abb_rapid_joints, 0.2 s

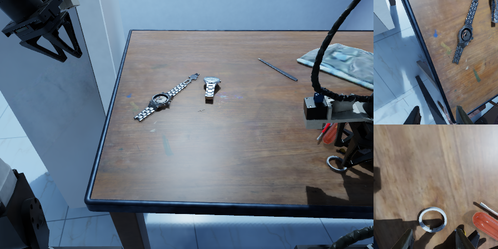R joints -16 79 41 -53 -10 -96, 194 -255 35, 2 17 -98, 99 -17 -1, 46. L joints 17 103 89 -76 26 32, 339 256 151, 13 -41 -90, -28 -89 37, 39. Camera -107 37 377, 74 -1 -67, -1 -100 1
T_ROB_R: MoveAbsJ [-16.0,79.0,40.7,-53.2,-9.9,-96.1], vmax, fine, tool0;
T_ROB_R: g_MoveTo 46.5;
T_ROB_L: MoveAbsJ [16.9,102.6,88.9,-75.7,25.8,31.6], vmax, fine, tool0;
T_ROB_L: g_MoveTo 39.4;

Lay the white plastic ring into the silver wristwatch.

T_ROB_R: MoveAbsJ [-16.1,80.8,38.0,-49.0,-9.7,-96.1], vmax, fine, tool0;
T_ROB_R: g_MoveTo 47.3;
T_ROB_L: g_MoveTo 39.6;
